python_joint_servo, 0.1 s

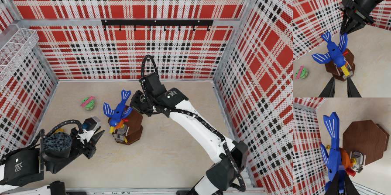R joints 39 91 96 -51 -13 62, 313 -10 290, 40 59 -70, -16 -71 -68, 7. L joints -66 44 56 -37 -29 0, 178 103 318, 76 -53 -37, -62 -76 -20, 19. Camera -124 -61 876, 64 -1 -77, -1 -100 1
right.servo_j([0.672, 1.587, 1.669, -0.887, -0.219, 1.088])
right.gripper.move(0.007)
left.servo_j([-1.159, 0.769, 0.984, -0.653, -0.504, -0.004])
left.gripper.move(0.019)

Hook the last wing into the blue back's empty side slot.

right.servo_j([0.627, 1.482, 1.457, -0.675, -0.312, 1.126])
right.gripper.move(0.000)
left.gripper.move(0.020)
